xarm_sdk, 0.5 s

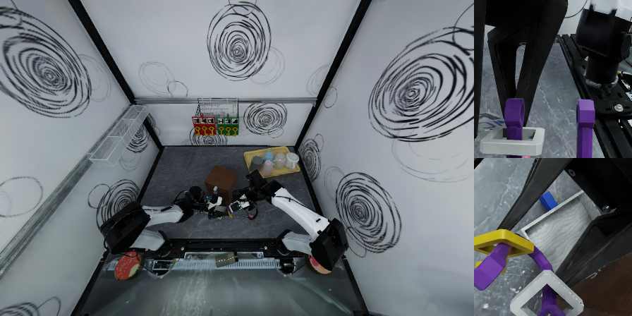R 171 -65 178, -2 67 -74, 80 46 39, 27. L 147 -17 161, -16 -98 -15, -99 16 1, 40. Camera -121 -57 892, 64 -1 -77, -1 -100 1
right.set_servo_cartesian([170.8, -65.0, 177.8, 152.2, -33.0, 136.1])
right.set_gripper_position(244)
left.set_servo_cartesian([146.6, -17.3, 160.8, 176.1, -81.6, -95.4])
left.set_gripper_position(356)

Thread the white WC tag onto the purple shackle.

right.set_servo_cartesian([172.5, -64.6, 174.5, 153.0, -33.0, 135.5])
right.set_gripper_position(145)
left.set_gripper_position(255)
